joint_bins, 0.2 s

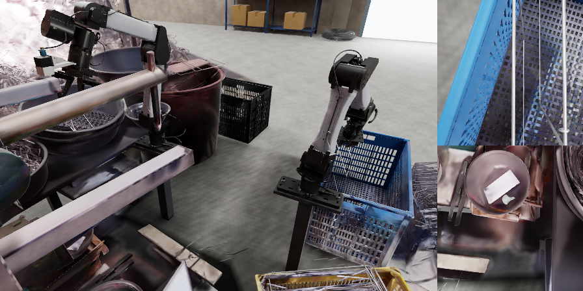R joints -13 77 99 -83 -6 -11, 278 -359 716, 48 -1 -88, -2 -100 0, 95. L joints 165 111 57 -11 -15 -28, -406 372 395, -46 -15 -87, -29 96 -1, 30. Camera 744 374 1013, -75 -40 -52, -47 88 0

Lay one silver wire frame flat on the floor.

128 128 128 128 128 128 255 128 131 127 131 128 128 80
